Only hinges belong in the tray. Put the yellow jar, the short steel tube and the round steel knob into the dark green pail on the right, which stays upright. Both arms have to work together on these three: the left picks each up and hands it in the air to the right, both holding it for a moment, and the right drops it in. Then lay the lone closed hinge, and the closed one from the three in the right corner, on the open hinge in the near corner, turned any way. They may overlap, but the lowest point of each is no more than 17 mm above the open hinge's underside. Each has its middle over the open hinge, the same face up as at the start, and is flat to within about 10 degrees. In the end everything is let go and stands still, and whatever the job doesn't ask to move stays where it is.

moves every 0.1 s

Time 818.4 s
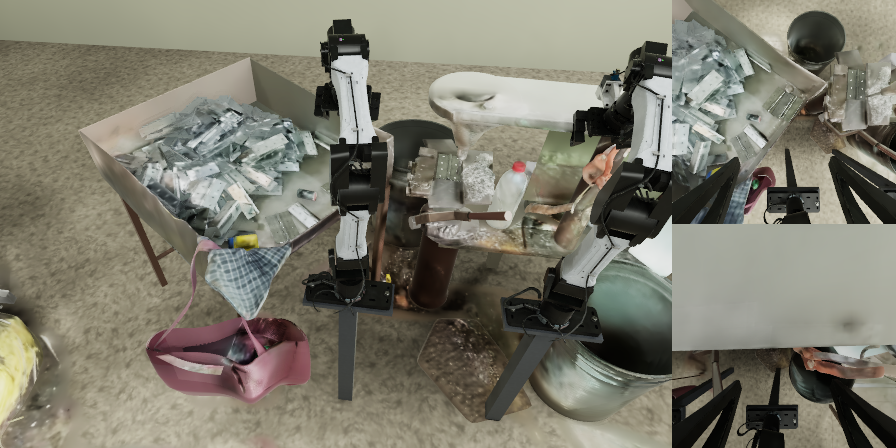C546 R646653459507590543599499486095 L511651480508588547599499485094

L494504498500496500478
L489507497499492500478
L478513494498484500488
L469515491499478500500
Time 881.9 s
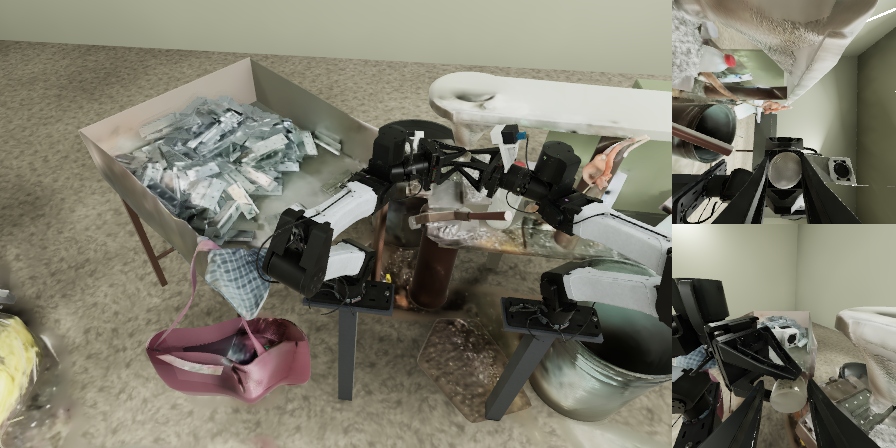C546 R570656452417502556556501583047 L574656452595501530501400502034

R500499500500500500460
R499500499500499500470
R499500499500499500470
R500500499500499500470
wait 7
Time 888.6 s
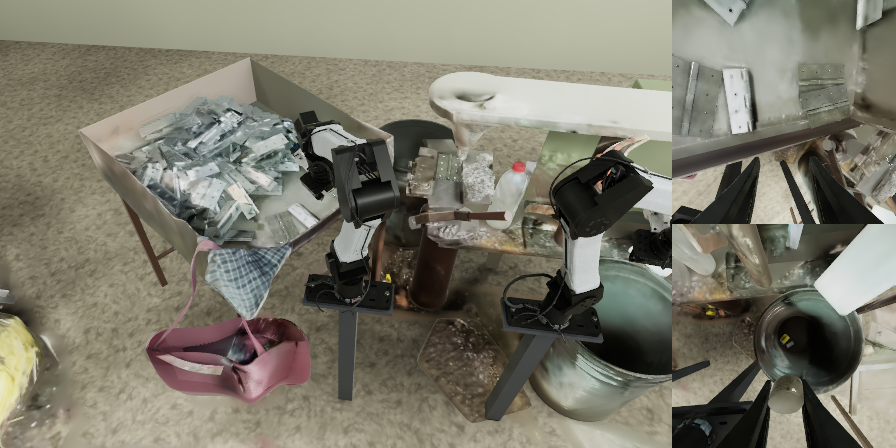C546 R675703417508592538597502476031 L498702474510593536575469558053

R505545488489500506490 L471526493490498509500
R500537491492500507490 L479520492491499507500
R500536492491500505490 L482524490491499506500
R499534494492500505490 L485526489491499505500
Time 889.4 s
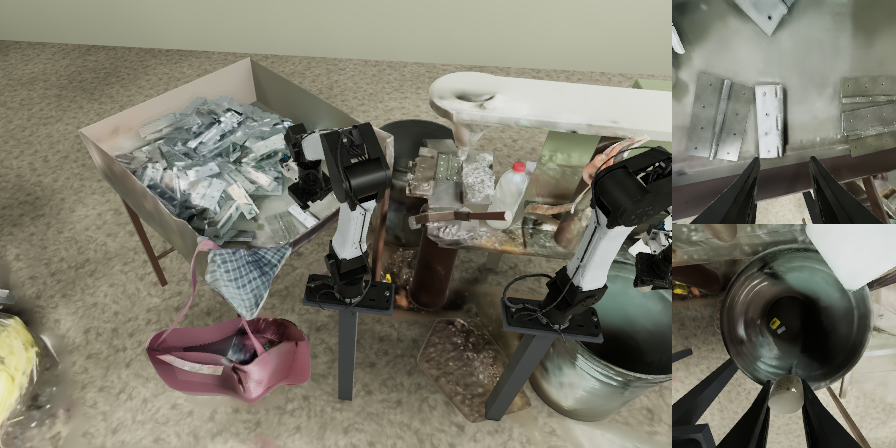C546 R684721412508598521597498476031 L487713474498596527577484562053

R488522497496501507490 L495517490494499501500
R485521497496501507490 L497515489494499500500
R483520498496501508490 L497514489494499500500
R482519498497501508490 L498514488494499499500
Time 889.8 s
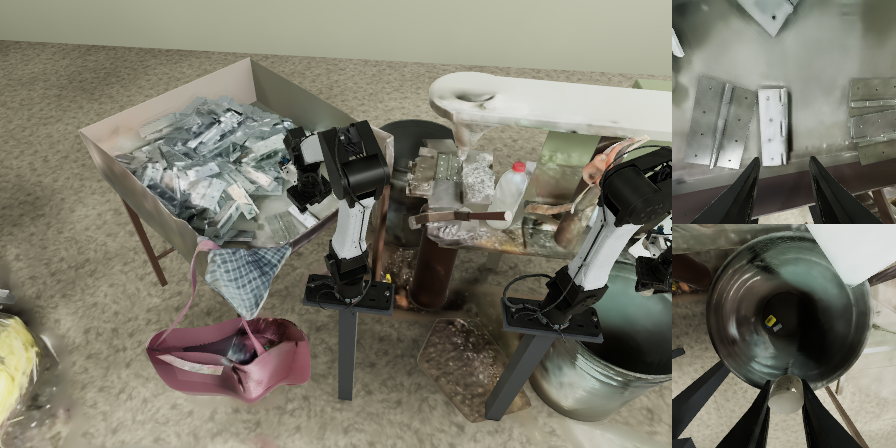C546 R686724412509598517597495475031 L486716474497596527577485562053

R481519497497501508490 L499515488494499499500
R481519497497500509490 L499515487493499499500
R479516498498500509490 L500513488493499499500
R479513499498500509490 L500510488494499499500
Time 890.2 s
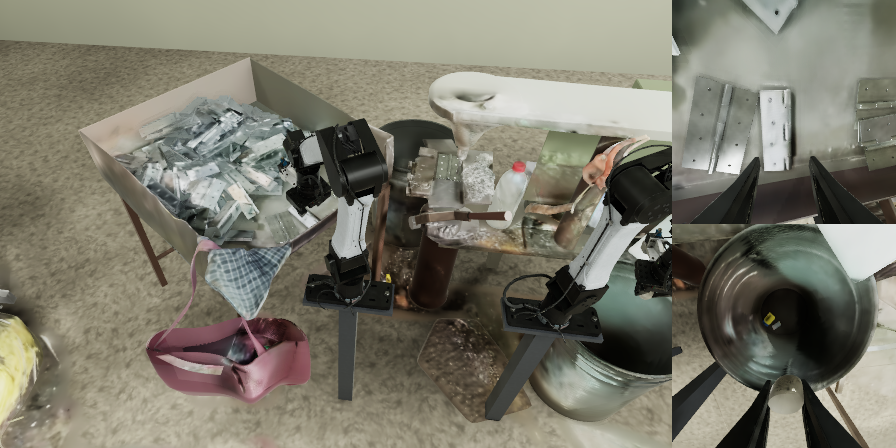C546 R687727411509599514597495475031 L485718474496596526577486562053

R479510499499500508490 L501508488494498499500
R478509499499500509490 L501508487494498499500
R477509498500501509490 L502508487494498498500
R477509498500501509490 L502508487494499498500
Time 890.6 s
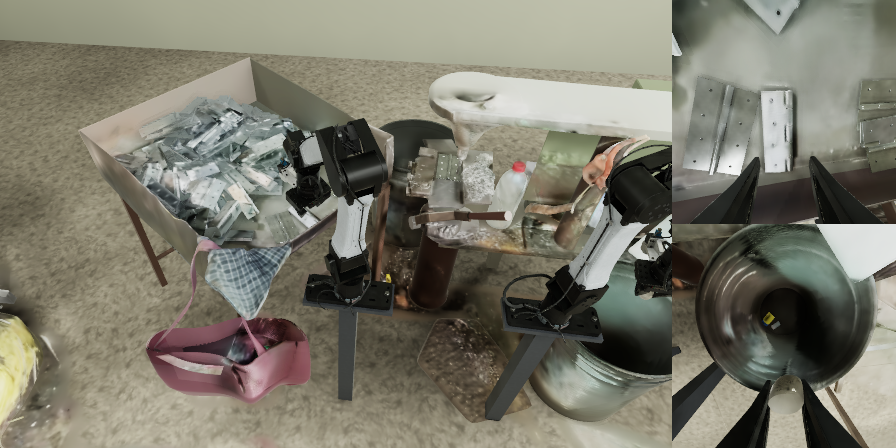C546 R687728411509599514597495475031 L485718474496596526577487562053

R478509499500500509490 L502507488495499498500
R484506500500500507490 L502505490495499498500
R490503501501500504490 L502503493496499499500
R494501502 L501502496
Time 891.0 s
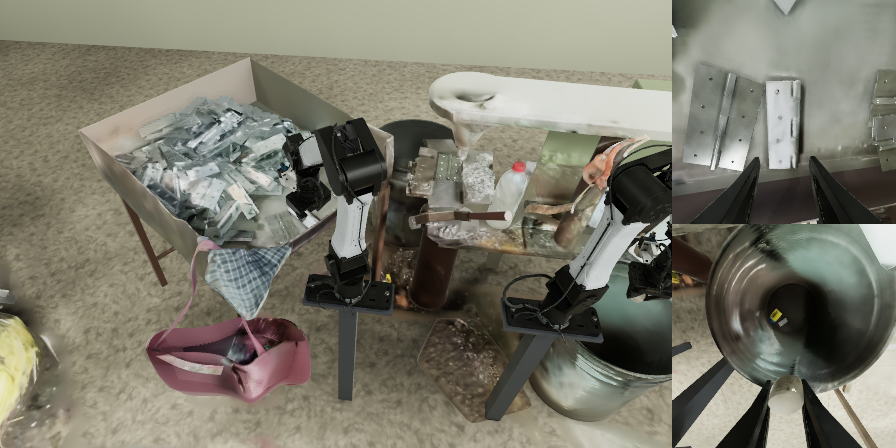C546 R683730411503599513597500475031 L486720471497598522577489563053

R497500502
R500499501
R502498501
R502498501 L500499502
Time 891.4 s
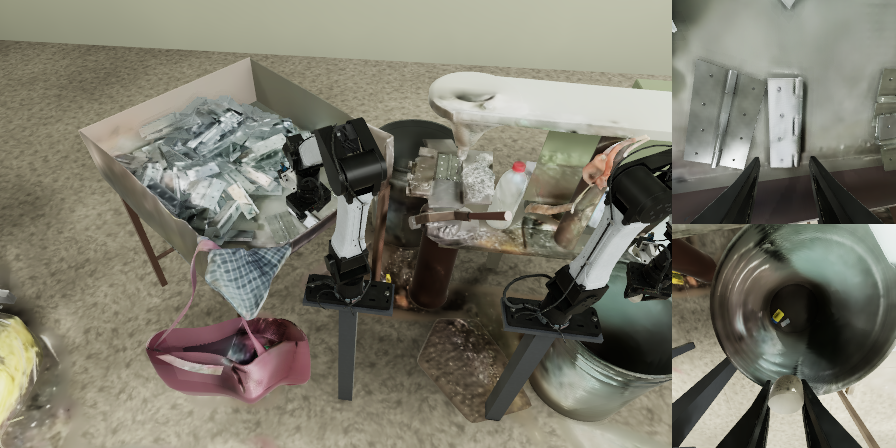C546 R682730411502599514597502475031 L486720471497598521577489563053

R502498500 L500499502
R502498500 L500499502
R502498500 L500499502
R502498500 L500499502
R502498500 L500499502
R502498500
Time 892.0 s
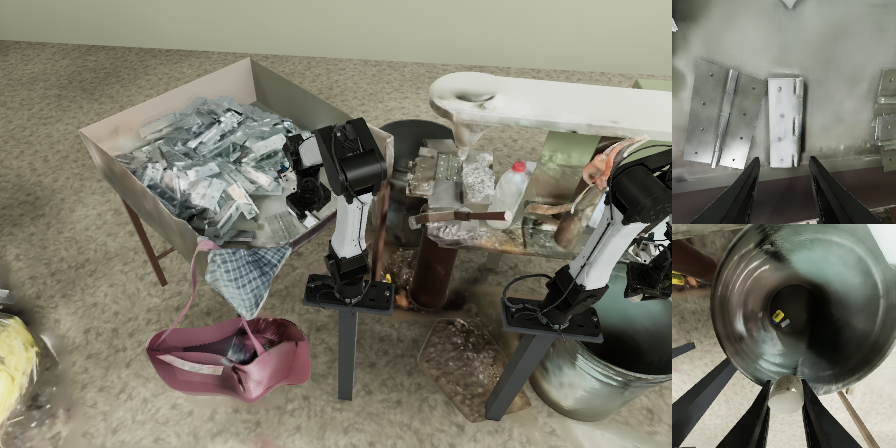C546 R682730411502599514597502475031 L486720471497598521576489564053

R502499500 L500499502
L500499501
L499498501
L499499501
hold
R501499500500500500540 L501502503500501499500
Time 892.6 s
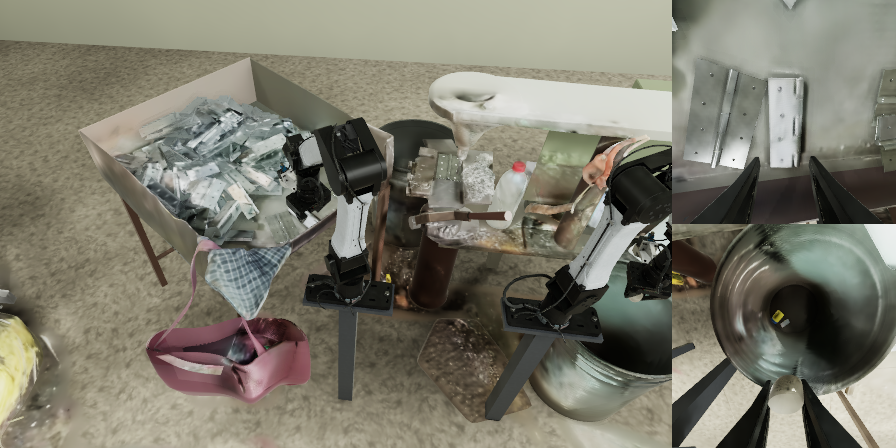C546 R682730411502599514597502475031 L486720471497598521576489564053

R501499500500500500540 L501505504498502499500
R501499500500500500540 L502509504497502498500
R501500500500500500527 L502510505496502498500
R500500500500500500522 L502509504497502498500
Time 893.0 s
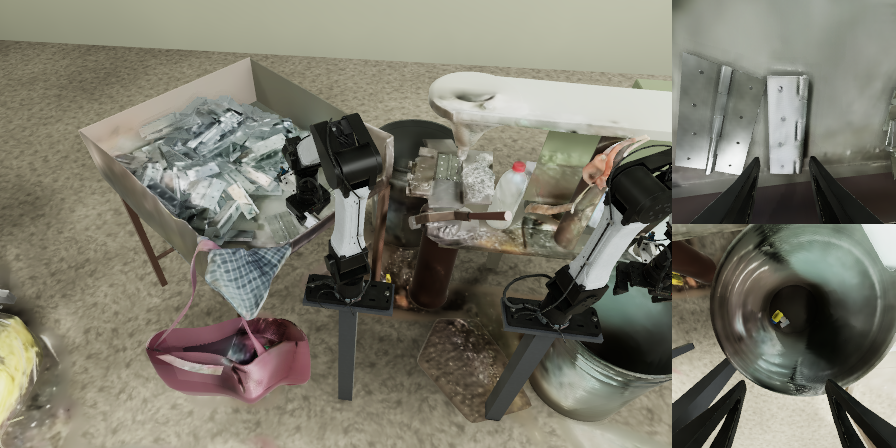C546 R682730411502599514597501475089 L486723471499599516576490564053

R500500500499500500510 L502508505497502498500
L501505504
L501505504498501499500
L501506503498501498500
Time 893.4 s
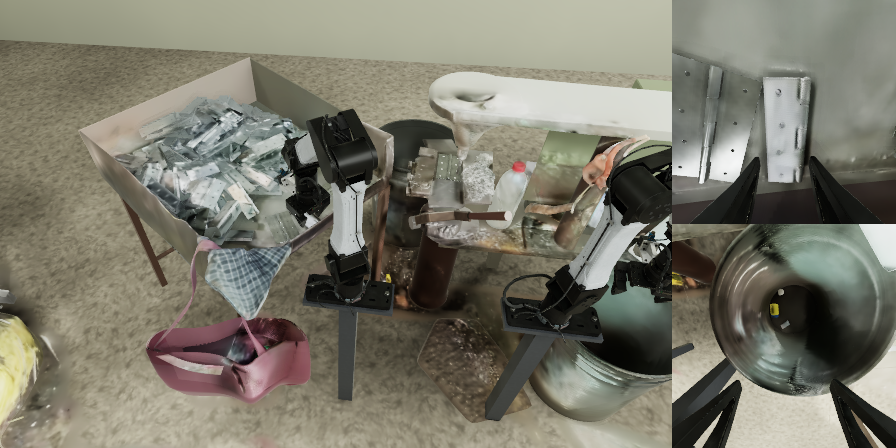C546 R682730411503599514597501475094 L486725471500599513576491564053

L501506503
L502505502
L502505500
L502505500
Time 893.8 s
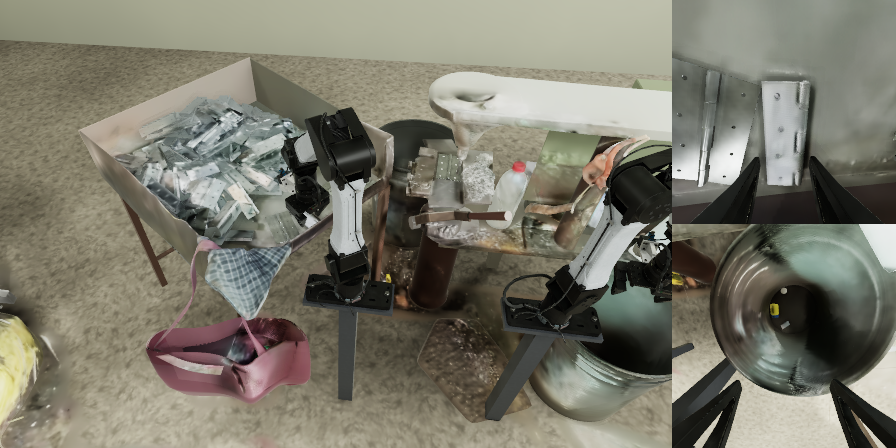C546 R682730412503599514597501475094 L485726472501599512576492564053

L502505500
L502505500
L503505500
L502504500
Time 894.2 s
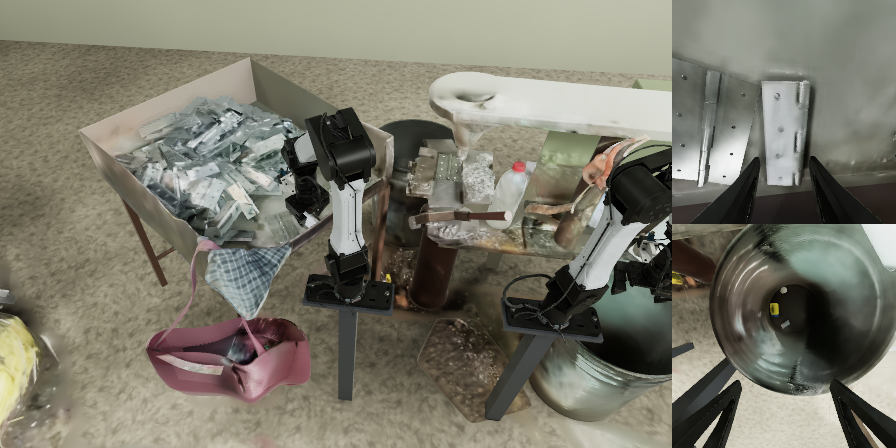C546 R682730411503599514597501475094 L485726472501599512576492564053

L502504500
L502504500
L502504500499501499460
L502504500499501499460
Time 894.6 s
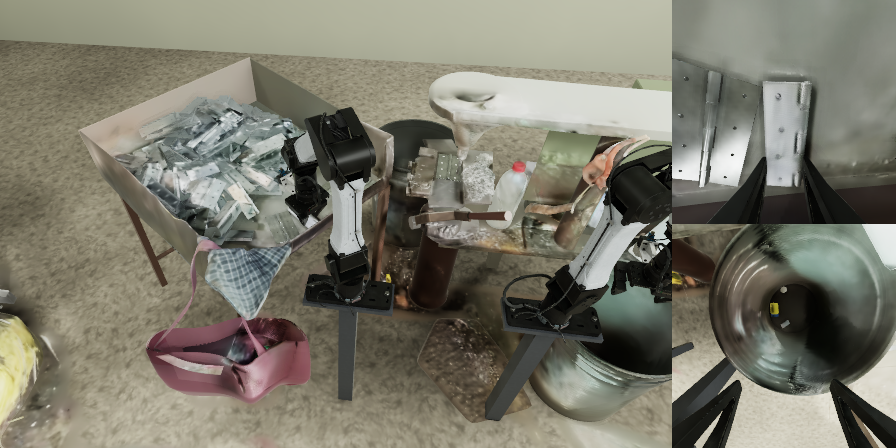C546 R682730411503599514597501475094 L485726472500599512576492564038

L503504500500501499464
L504504499499501499464
L503504499499501499464
L503504499
L503504499
L503504499
L503504499
L503504499
L503504499
L503504499
L503504499
L503499499502501500490
L503493499504501501490
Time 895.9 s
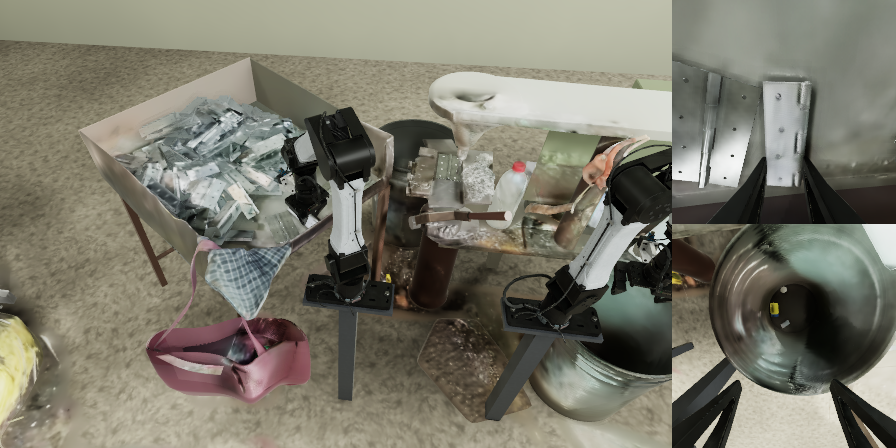C546 R682730411503599514597501475094 L485726472500599512576492564038

L503483499508501503490
L503473500512501505490
L497464501513504508490
L490460502513508510490
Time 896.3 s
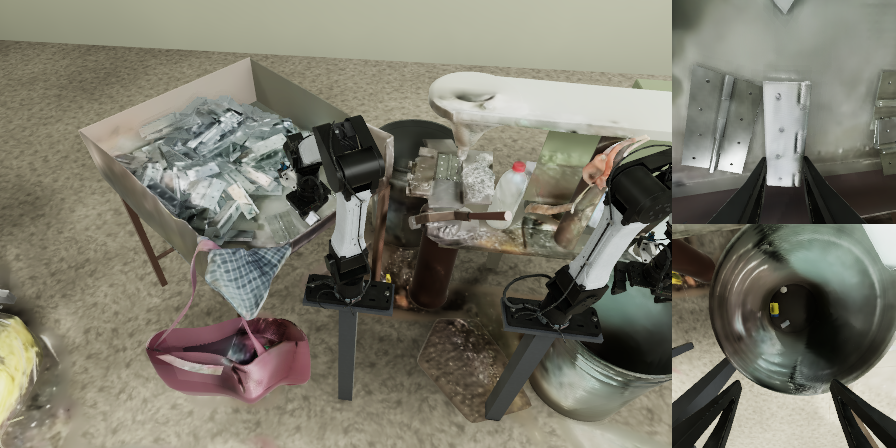C546 R682730411503599513597501475094 L485719472496597522578490562038

L483472497505513511490
L478483492498517512490
L480490493496513510490
L479492496495513510490
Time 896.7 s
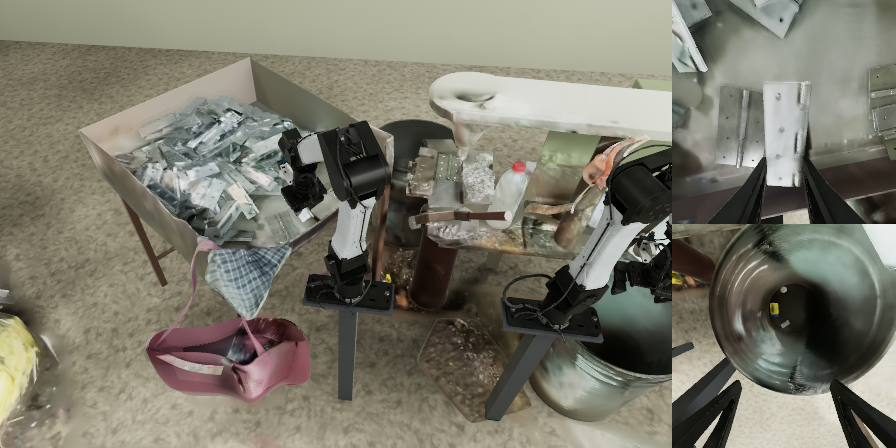C546 R682730411503599513597501475094 L481716471491597523586496551038

L480494498495513510490
L479496497495512509490
L481495498496509508490
L484495499498507507490
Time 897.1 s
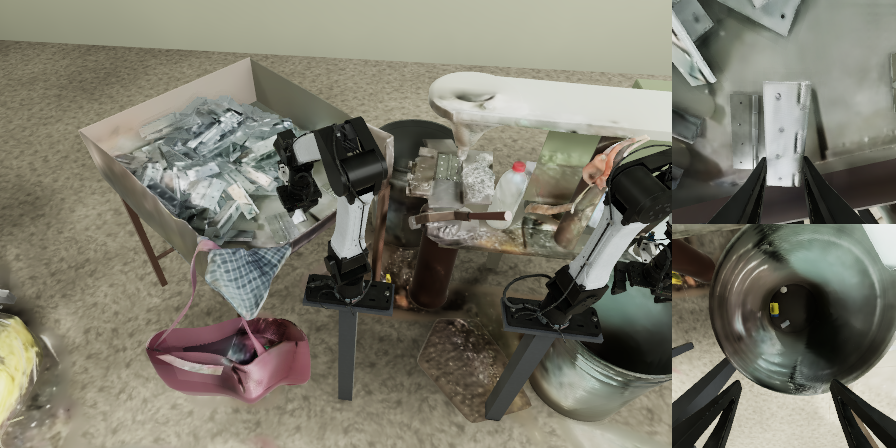C546 R682730411503599513597501475094 L477717469488598518591503542038

L486496501499506506490
L487498501500505506490
L487500502500504506490
L487500503501503506490
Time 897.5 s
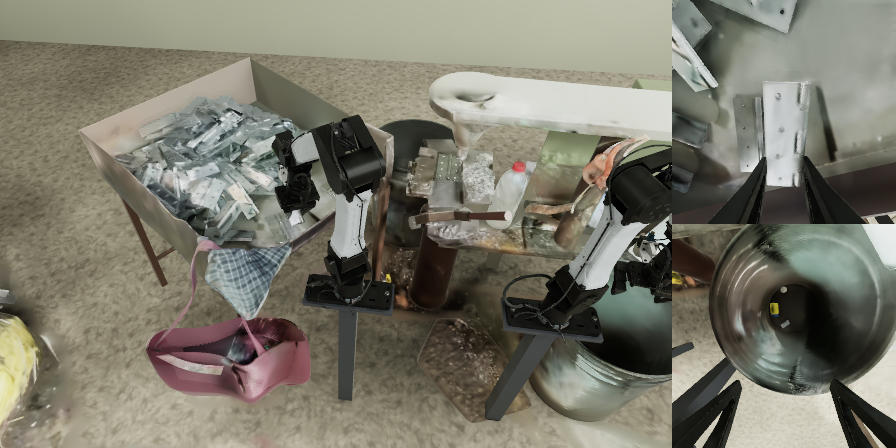C546 R682730411503599513597501475094 L476718469487598516593507537038

L489499502501502505490
L491498501501501504490
L492497500501500503490
L493497500501500503490
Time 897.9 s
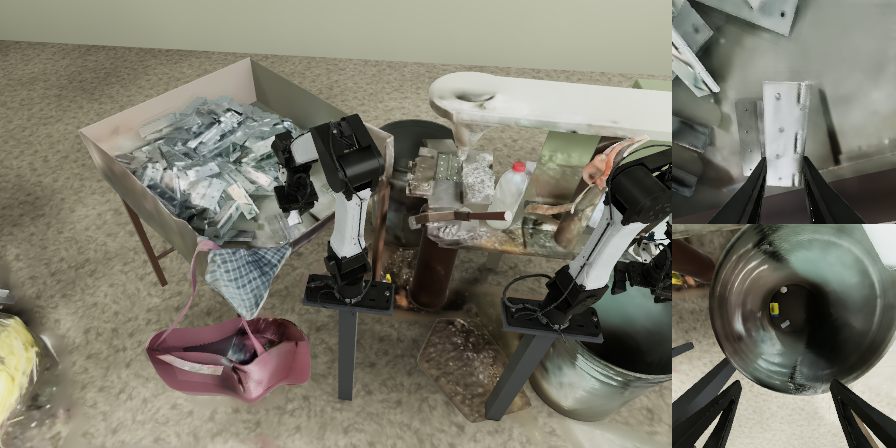C546 R682730411503599513597501475094 L475719469485598516593508535038

L493496500502500503490
L493496500502499503490
L495496500
L497497500
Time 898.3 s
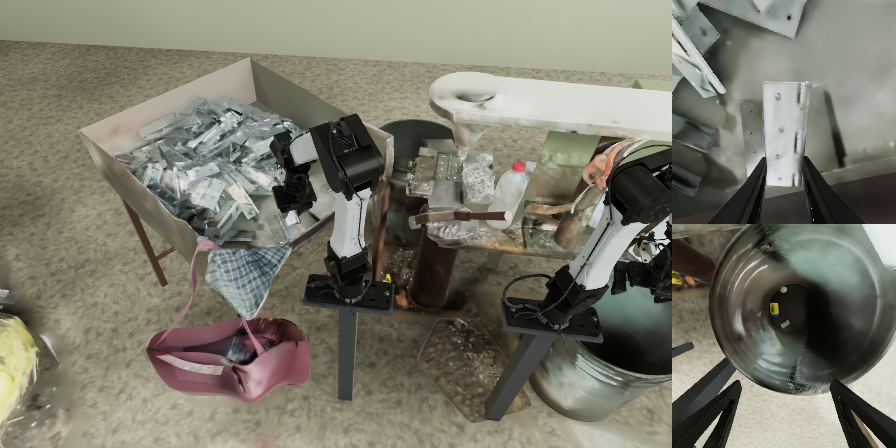C546 R682730411503599513597501475094 L473719469484597516593510535038

L499497500
L499497500
L500497500
L500498500
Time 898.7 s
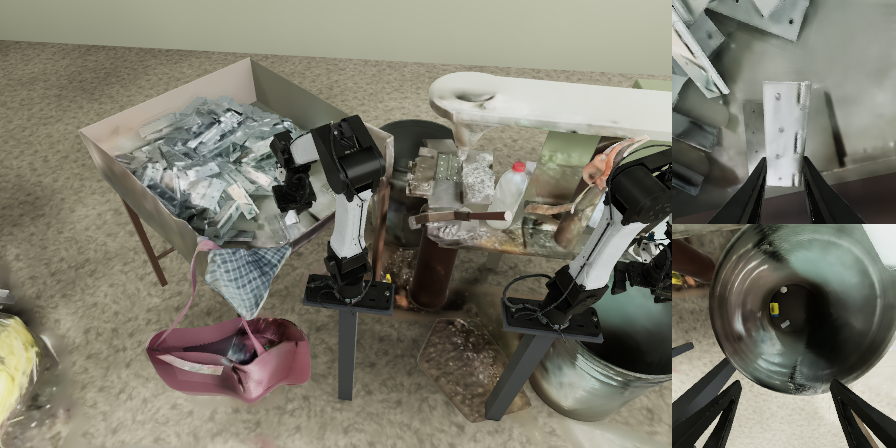C546 R682730411503599513597501475094 L473718469482597517593510535038

hold
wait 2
L498504499499499499490
L496507498497499498490
L495511498496498497490
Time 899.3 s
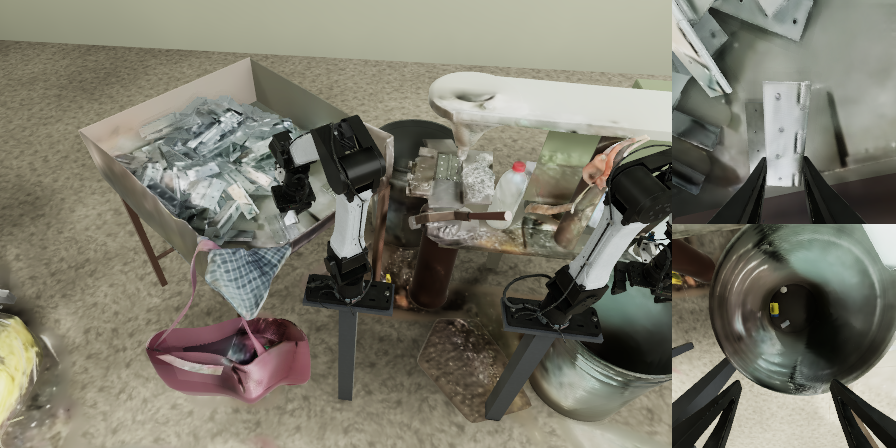C546 R682730411503599513597501475094 L473718469482597517593510536038

L496514498495498496490
L496513500495499496490
L495510503496499497490
L495506505
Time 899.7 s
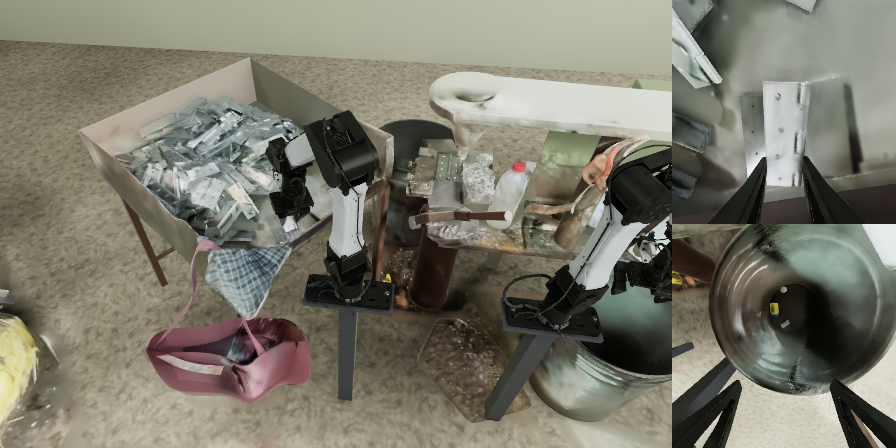C546 R682730411503599513597501475094 L472723467486598511592509538038

L496505506498500498490
L497506505498500498490
L497507505497500498490
L498505504
